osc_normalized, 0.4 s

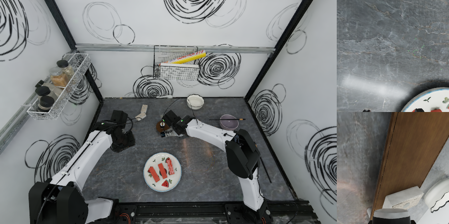R 403 -25 89, 55 -16 -82, 82 26 51, 30. L 279 256 137, 25 -7 -96, 37 -92 17, 40. Camera -57 67 800, 64 -2 -77, -1 -100 1

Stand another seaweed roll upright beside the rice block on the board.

[0.158, -0.225, 0.003, -0.351, 0.132, 0.225, 0.57, -0.127, -0.171, -0.058, -0.008, 0.110, 0.050, 0.13]
